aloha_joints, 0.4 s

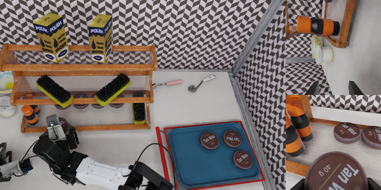R joints 61 148 112 3 41 21, 411 208 66, 87 24 -42, 27 -96 1, 71. L joints 23 87 10 54 24 90, 333 369 77, 93 -6 -36, -36 -16 -92, 39. Camera 9 -3 895, 55 -11 -83, -6 -99 9
[0.400, 1.515, 0.181, 0.943, 0.422, 1.569, 0.42, 1.061, 2.576, 1.952, 0.059, 0.708, 0.373, 0.76]

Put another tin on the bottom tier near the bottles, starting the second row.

[0.400, 1.515, 0.181, 0.943, 0.422, 1.569, 0.43, 1.027, 2.689, 2.091, -0.015, 0.654, 0.381, 0.73]
